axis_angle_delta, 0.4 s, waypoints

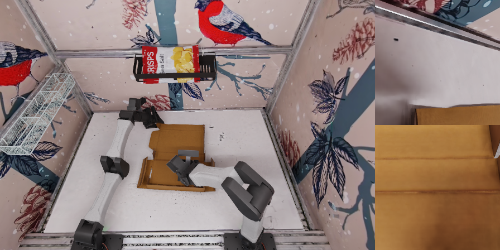R 282 -65 15, 63 -4 -78, -7 -100 -1, 41. L 599 104 43, 51 -57 -64, -3 -76 65, 54. Camera -127 -76 887, 65 1 -76, 0 -100 -2

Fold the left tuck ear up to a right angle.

right position: -0.6 -0.6 -0.7; rotation: -0.44 0.90 0.03 2.3; gripper: 4.2
left position: 0.4 -0.6 0.6; rotation: 0.27 -0.52 0.81 1.8; gripper: 5.4
